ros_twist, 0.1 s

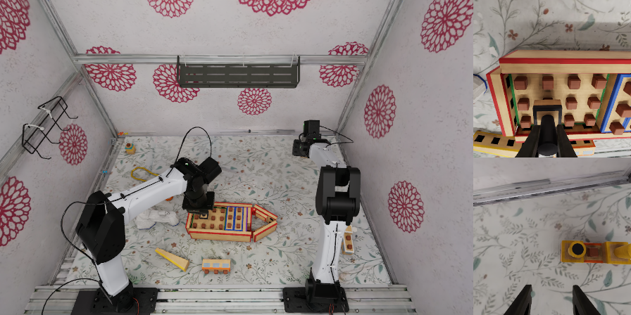R 566 -342 92, 63 -7 -77, -15 -99 -4, 43. L 264 66 103, 2 -6 -100, -6 -100 5, 17. Camera -130 -65 890, 63 1 -77, 0 -100 -1

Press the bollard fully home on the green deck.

right_twist: {linear: {x: 0.016, y: -0.022, z: -0.007}, angular: {x: -0.03, y: -0.05, z: -0.02}}
right_gripper: {position: 0.042}
left_twist: {linear: {x: 0.000, y: 0.000, z: 0.000}, angular: {x: 0.00, y: 0.00, z: 0.00}}
left_gripper: {position: 0.000}
